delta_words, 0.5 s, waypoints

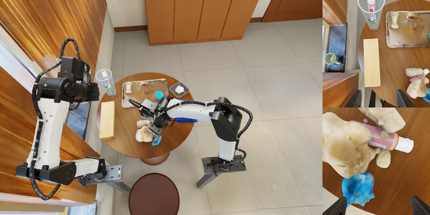R -37 816 379, -13 99 8, 57 1 82, 79. L -306 570 431, -5 84 54, 100 0 9, 43. Camera 900, -2 85 53, 100 3 0

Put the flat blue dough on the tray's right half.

R left 4 down 7 near 45 tipaway 1 ccw 5 tipleft 1 open 1 L open 1
